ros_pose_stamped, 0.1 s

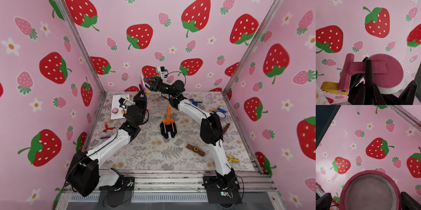R 446 134 410, 10 93 36, 63 22 -75, 96. L 401 152 369, 98 -7 18, -18 -5 98, 12. Camera -118 62 886, 63 0 -78, -1 -100 -1
right_pose: {position: {x: 0.4459, y: 0.1343, z: 0.4097}, orientation: {x: -0.545, y: -0.147, z: -0.302, w: 0.768}}
right_gripper: {position: 0.0956}
left_pose: {position: {x: 0.4007, y: 0.1517, z: 0.3689}, orientation: {x: 0.483, y: 0.423, z: 0.541, w: 0.543}}
left_gripper: {position: 0.0118}

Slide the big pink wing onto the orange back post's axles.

right_pose: {position: {x: 0.4461, y: 0.1364, z: 0.4031}, orientation: {x: -0.556, y: -0.147, z: -0.293, w: 0.764}}
left_gripper: {position: 0.0000}
